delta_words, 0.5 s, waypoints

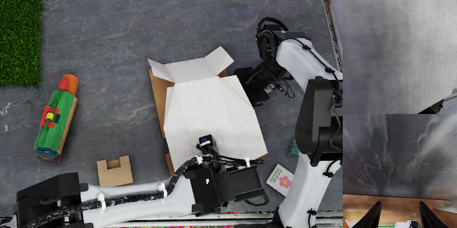R 214 832 363, -42 89 -17, 40 1 -92, 59. L 174 790 131, 37 89 27, 89 -43 19, 0. Camera 850, 5 93 36, 100 -5 0

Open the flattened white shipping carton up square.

R down 13 near 1 ccw 1 tipright 1 open 1 L left 15 up 49 away 33 tipright 1
